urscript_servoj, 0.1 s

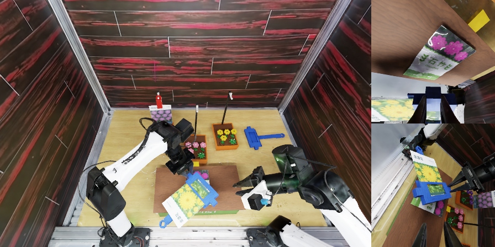R joints 33 50 71 -71 -39 -79, 96 -113 317, 8 80 -59, 77 34 55, 24. L joints -41 97 95 -84 26 -78, 194 45 213, -24 -37 -90, 62 -77 15, 20. Camera -116 53 914, 63 0 -78, 0 -100 0
servoj([0.5779, 0.8653, 1.2408, -1.2383, -0.6787, -1.3794]) # right
rq_move(191) # right
servoj([-0.7170, 1.6926, 1.6541, -1.4609, 0.4558, -1.3559]) # left
rq_move(202) # left

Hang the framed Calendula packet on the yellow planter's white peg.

servoj([0.5514, 0.9043, 1.3111, -1.2946, -0.6527, -1.1503]) # right
rq_move(183) # right
servoj([-0.7582, 1.6554, 1.6857, -1.4953, 0.2939, -1.1598]) # left
rq_move(234) # left
